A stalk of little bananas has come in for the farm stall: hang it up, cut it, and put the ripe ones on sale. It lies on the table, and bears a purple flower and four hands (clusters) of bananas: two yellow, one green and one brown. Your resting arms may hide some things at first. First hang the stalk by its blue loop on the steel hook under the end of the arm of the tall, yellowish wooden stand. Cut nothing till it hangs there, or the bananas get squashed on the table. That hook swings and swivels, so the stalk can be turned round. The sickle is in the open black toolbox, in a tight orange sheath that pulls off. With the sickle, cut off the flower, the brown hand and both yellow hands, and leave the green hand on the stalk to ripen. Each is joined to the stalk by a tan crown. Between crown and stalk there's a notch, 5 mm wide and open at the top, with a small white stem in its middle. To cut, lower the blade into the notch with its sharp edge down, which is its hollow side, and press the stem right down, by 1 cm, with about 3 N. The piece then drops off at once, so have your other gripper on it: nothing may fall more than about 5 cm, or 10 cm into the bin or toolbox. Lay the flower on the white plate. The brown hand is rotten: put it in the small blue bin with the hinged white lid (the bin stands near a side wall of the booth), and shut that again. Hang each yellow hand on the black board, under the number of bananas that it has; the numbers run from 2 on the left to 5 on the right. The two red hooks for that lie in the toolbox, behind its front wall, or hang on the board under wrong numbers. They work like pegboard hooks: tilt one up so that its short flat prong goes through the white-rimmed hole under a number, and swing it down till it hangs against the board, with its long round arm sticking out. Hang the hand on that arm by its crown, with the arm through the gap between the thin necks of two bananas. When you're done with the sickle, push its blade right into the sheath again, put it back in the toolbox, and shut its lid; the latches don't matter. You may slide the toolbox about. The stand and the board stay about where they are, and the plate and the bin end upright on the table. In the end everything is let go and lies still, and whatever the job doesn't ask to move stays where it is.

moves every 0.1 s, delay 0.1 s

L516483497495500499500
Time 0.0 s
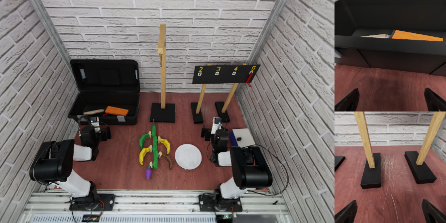C552 R569701385504532595600499496095 L402711382484547587599505516095

L532466494491500499500
L545448493488500499500
L545443492486498499500
L540462484479495499500
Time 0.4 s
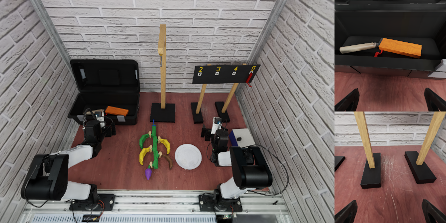C552 R569701385504532595600499496095 L415697383489549587599504511095

L538479477473494500500
L535499477472494501495
L533509482475493501495
L530521486476493502500
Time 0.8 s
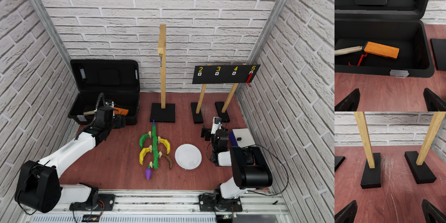C552 R569701385504532595600499496095 L432684382492562578600502509091

L530524489478494502494
L531516493482494501494
L533511497485495501500
L523507497489495501500
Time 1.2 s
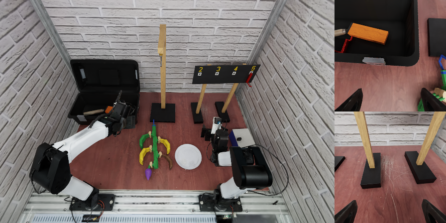C552 R569701385504532595600499496095 L445690381490577563599505509085

L523508497488496501495
L526509497487496501495
L535510500486497501500
L528509497489497501500
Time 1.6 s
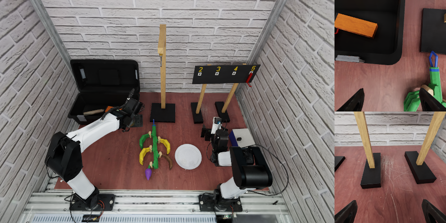C552 R569701385504532595600499496095 L456693383490584554599505511080

L527511494487497500495
L528511493486497500495
L535511497485498500500
L529511494487499501500
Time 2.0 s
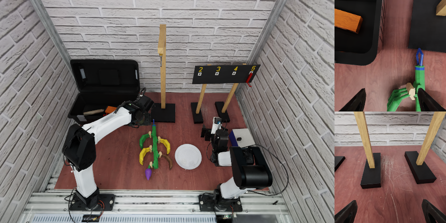C552 R569701385504532595600499496095 L467695384491589545599505511075

L522512491487499501494
L516510490488498502494
L516508493489498501500
L515508492490499502500
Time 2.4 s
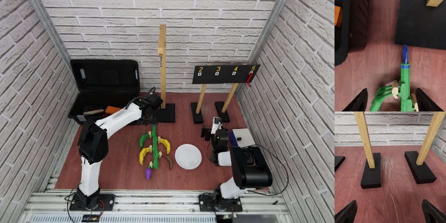C552 R569701385504532595600499496095 L476698385492593536599504511070

L512508490491500502500
L508507491492500502500
L507506492493499502500
L506505493493499502500
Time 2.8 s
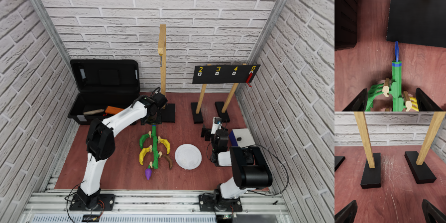C552 R569701385504532595600499496095 L481699385493595531599504511070

L507506493493499502500
L507507493493500503500
L504506492494500503500
L501506492495500503500
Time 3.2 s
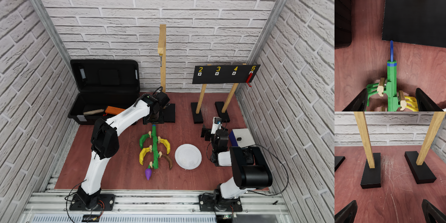C552 R569701385504532595600499496095 L484699386493596528599504511070

L498504492496500503500
L498503493497500503500
L498503494497500502500
L499503495497500502500
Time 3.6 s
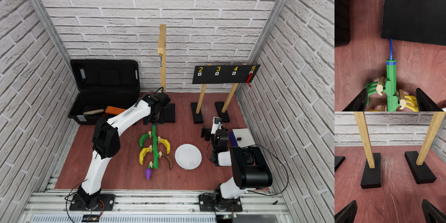C552 R569701385504532595600499496095 L484700385493596527599505511070

L499503496
L499502497
L499502497
hold
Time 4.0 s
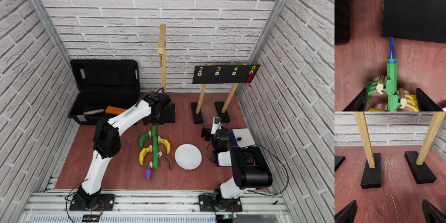C552 R569701385504532595600499496095 L484700384491596525599506511070

hold
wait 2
L500515504502500499500
L499529508503500498500
L499529507
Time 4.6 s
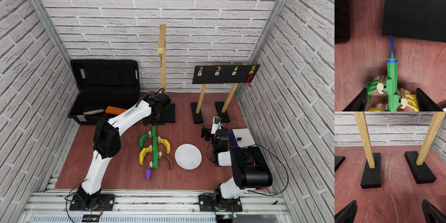C552 R569701385504532595600499496095 L484703384491597524599507511070

L500525512504500496492
L503519516506500495492
L501523514505501495500
L499517512504501496500
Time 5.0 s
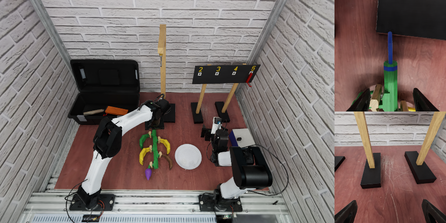C552 R569701385504532595600499496095 L484713384492597524599506510062

L498514513504501497500
L497512514504500498500
L497514512
L495514509
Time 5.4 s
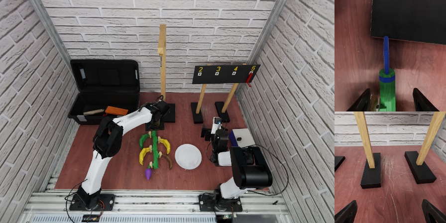C552 R569701385504532595600499496095 L485717386495596527599502510062

L494515507
L493514506
L493513507
L493513507
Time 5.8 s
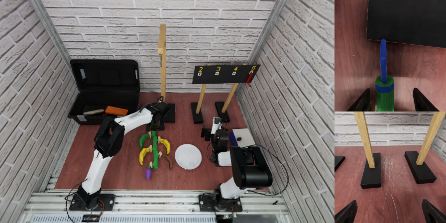C552 R569701385504532595600499496095 L485720387495596528599502510062

L493513506
L493510505
L492508504
L492507503
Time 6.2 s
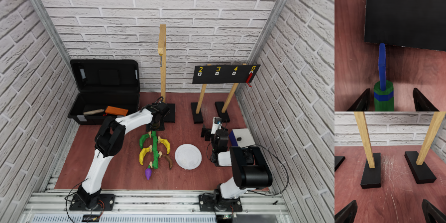C552 R569701385504532595600499496095 L485721388495596528599502510062

L492507502
L492507502499500501460
L492507502499500501460
L494505501499500501460
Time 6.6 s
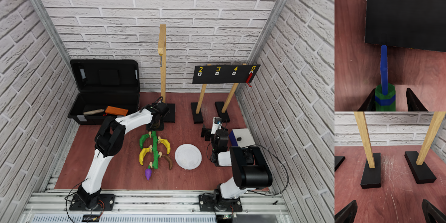C552 R569701385504532595600499496095 L484722389495596528599502511033

L497504501500501500477
L499502500500501500479
L499502500500501501479
L499501500500500501479
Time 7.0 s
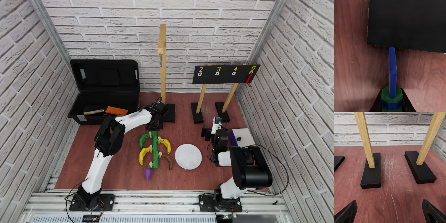C552 R569701385504532595600499496095 L484723389495596528599502510022

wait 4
L500481500503502499490
L501462499505505497490
L504440500510509493490
L507419501515512489490
L512400503521516483490
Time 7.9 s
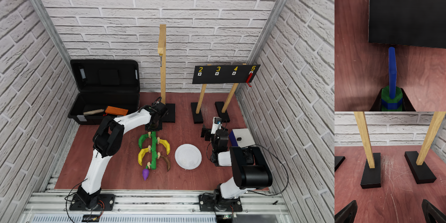C552 R569701385504532595600499496095 L483720388496596529600502505022

L518389505525519478490
L521388505526521475490
L522391506527522474490
L523394505527523474490
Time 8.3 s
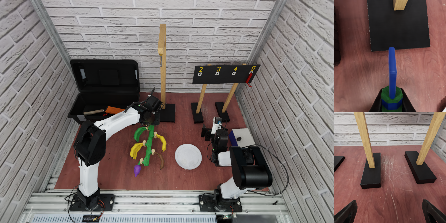C552 R569701385504532595600499496095 L484697388515588546599489488022

L523394503527524474490
L525389502528524473490
L525384500530525472490
L525381497532527470490
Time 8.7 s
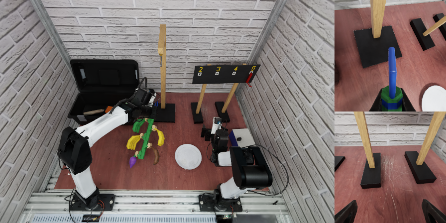C552 R569701385504532595600499496095 L488677390540573555591477465022

L524379493534529469490
L523383489535529468490
L522385485536529468490
L522386481538530467490
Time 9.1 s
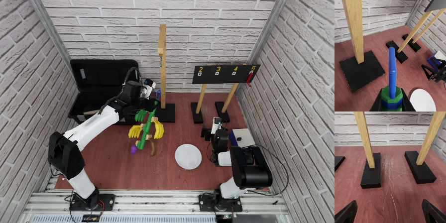C552 R569701385504532595600499496095 L492658391565550557575469442022

L520384478539531467490
L518380474542532465490
L515378470544533465490
L514383467544534465490
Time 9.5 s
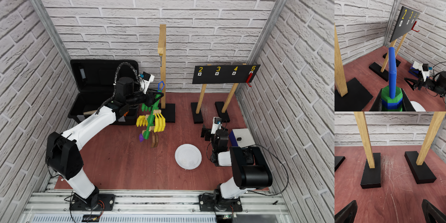C552 R569701385504532595600499496095 L497641391586518548551471419022

L513392465543534467490
L507411467535526474490
L499421466529518481490
L492428464523511486490
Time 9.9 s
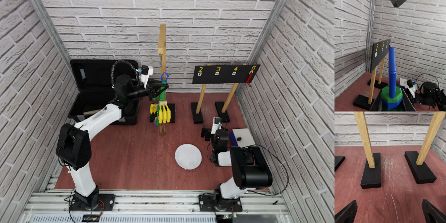C552 R569701385504532595600499496095 L504628391596488526524482405022

L491433468520507489490
L491440474517505491490
L491443476516504492490
L491448478515502492490
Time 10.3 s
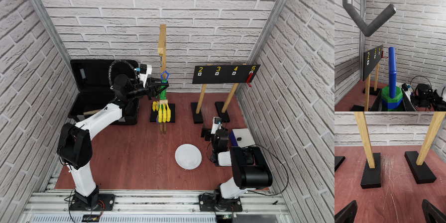C552 R569701385504532595600499496095 L504622388597482519516487402022

L492461482512501494490
L493474487508500496490
L496485493504500498490
L498495499
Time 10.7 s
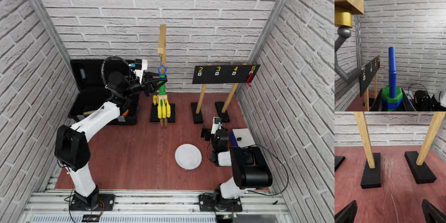C552 R569701385504532595600499496095 L502611383596474514514498401022

L500503503
L501505504
L501505504
L501505503
L501505503
L501505503
L501505503
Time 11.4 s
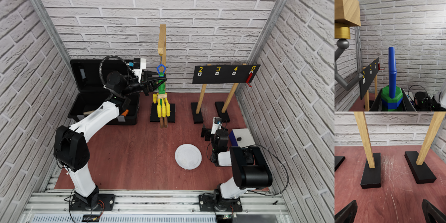C552 R569701385504532595600499496095 L502610382595473513514499401022

L501504503
L501503502
L501503502
L501502502
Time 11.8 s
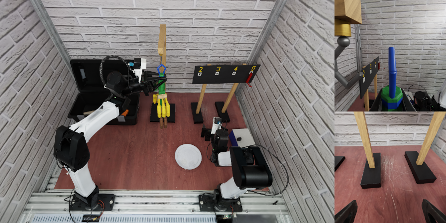C552 R569701385504532595600499496095 L502610382596474514514498401022

L501502502
L501502502
L501502502
L501502501
L501502501
L501502501
hold
L501502501
L501502501
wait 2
L499507507
L497511513499502501490
L497511512
L497506508
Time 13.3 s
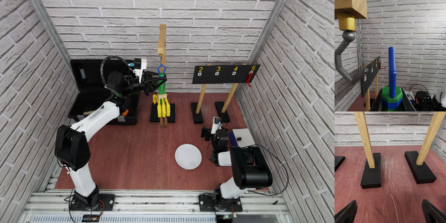C552 R569701385504532595600499496095 L502612385596475515515497401022

L498498504
L499492504503503500490
L499493509503503500490
L499497512
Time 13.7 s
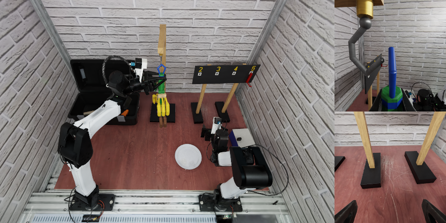C552 R569701385504532595600499496095 L501614388596475515515496401022

L499503512
L499506509
L499503504
L499501502
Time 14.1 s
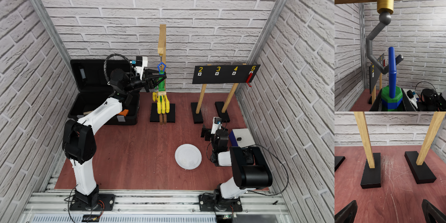C552 R569701385504532595600499496095 L501616393596476515515496401022

L499499502
L499499502502502499490
L499502502
L498504501
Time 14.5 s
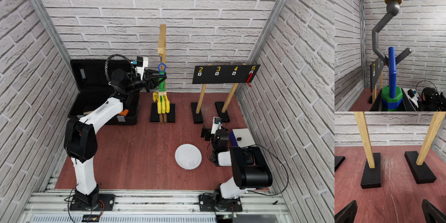C552 R569701385504532595600499496095 L501617394596476515514496401022

L498504500
L498504500
L499505500
L499505501
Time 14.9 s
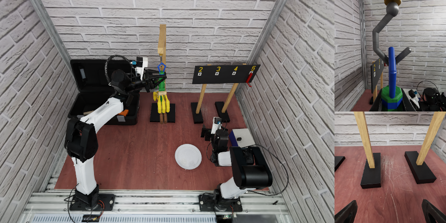C552 R569701385504532595600499496095 L501617394596474515515498401022

L499506501
L499505501
L499503500
hold
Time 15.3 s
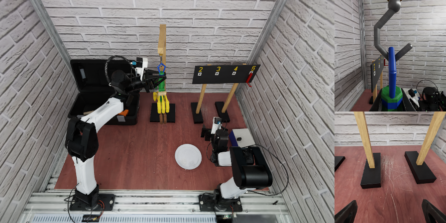C552 R569701385504532595600499496095 L501618395596475514513498401022

hold
hold
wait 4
R505500502491501489493 L500501500500500500539
R510500505482501478493 L501501500500500500539
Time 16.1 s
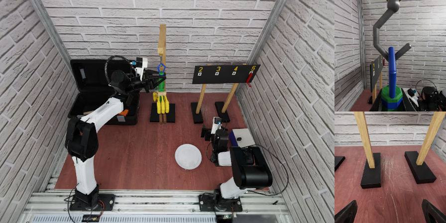C552 R569702385504533594600498496093 L501618394596475513513498401026

R516495502474501468489 L501502501499500500530
R518495494468499462493 L501505502497500501500
R521504478460497458490 L487510501496500501500
R523511466454495456493 L473513499496500501500
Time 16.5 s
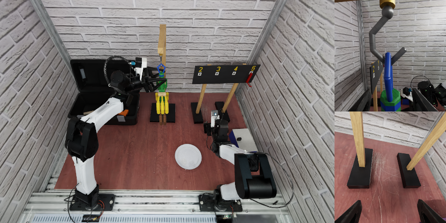C552 R572696389515545588596471498080 L501617394596473512513500401059

R524510457452492455489 L460515497497500501500
R525505453452490456493 L455505489
R525499450452487457490 L448500484494491501495
R526494450452485458493 L443503482486480502495
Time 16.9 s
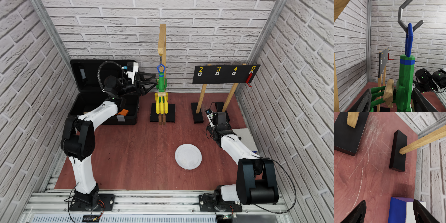C552 R579696381533566567575439524067 L488627398595476519518491402059

R526491452451483460490 L442515487479472504493
R526490454450481462493 L444525499476467506495
R525492459448480463490 L448546512473467509493
R524493461447479464493 L450566519469467512495
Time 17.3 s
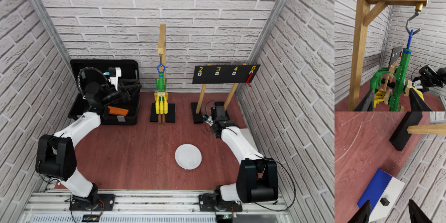C552 R586691372550574545544433560055 L469629392587484547543476413050

R522494467446478466491 L451576520468469515494
R521492471446478468494 L450576516468470517500
R521492478446477470491 L449572511469473519494
R520492483445477471493 L448570507469474521500
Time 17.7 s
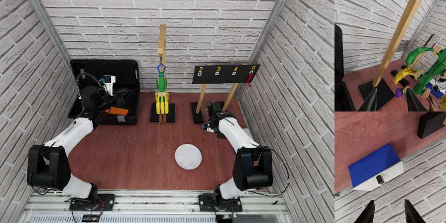C552 R591689366566572523511461591043 L454648399567512573571460442042

R515493485459483478500 L446567504468476525494
R510492486472489485500 L445561502467478527500
R506491486483493491500 L442557502465481530493
R504491489489496494500 L439563499461483532495
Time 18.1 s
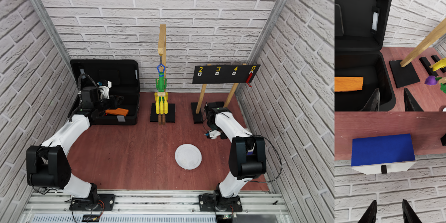C552 R595689365575565511492492599038 L437666402540547579590465475034

R503493491491497495500 L438564494456486534493
R503493492493498495500 L438560488454489536495
R502494493494498496500 L457542483465494526500
R501496495496499498500 L475527477476498516500
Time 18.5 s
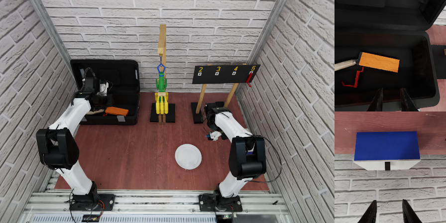C552 R595688363577563510489498599038 L419681407508580560600490500026

R501498497 L490515474485501508500
R501499498 L496505484492502504500
L499501491495502502500
L500499494497502501500
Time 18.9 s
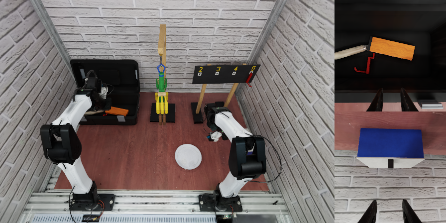C552 R596687362578562508489501599038 L415686402499588547600500502026

L501498496
L501499498
hold
hold
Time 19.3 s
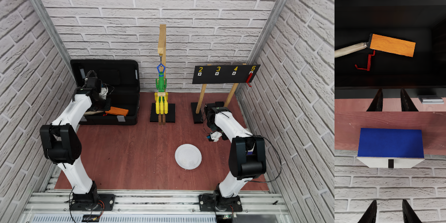C552 R596687362578562508488501599038 L415686401499589545600501501026

hold
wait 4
R503507501
R507515501501501500500
R510521502
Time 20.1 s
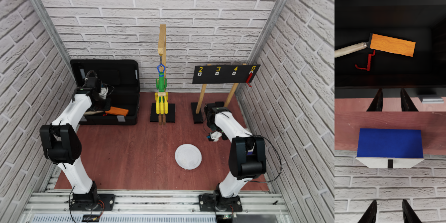C552 R596688363578562509488500599038 L415686401499589545600501501026

R512524502501502501500
R512525505
R511527506
R513527506
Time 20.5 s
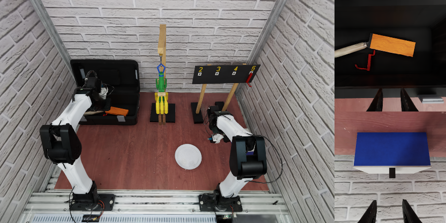C552 R600693362578562508491499600038 L415686401499589545600501501026

R516526506
R515523506
R512521506
R508518506
